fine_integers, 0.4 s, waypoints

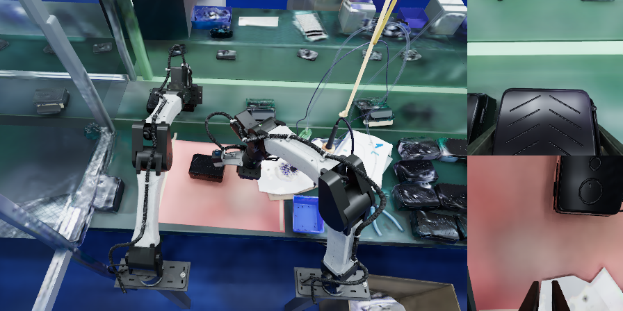R 292 8 102, 4 23 -97, 100 -4 3, 13. L 677 241 69, 76 1 -65, -1 -100 -2, 88. Camera -164 23 891, 56 2 -83, 5 -100 1
29242,846,10242,-21514,-20746,-2874,1274,67747,24139,6906,-28394,204,-13086,8827

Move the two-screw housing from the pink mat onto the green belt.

27959,-4074,9959,-21738,-21252,-3171,1175,67748,24137,6911,-28385,204,-13113,8222
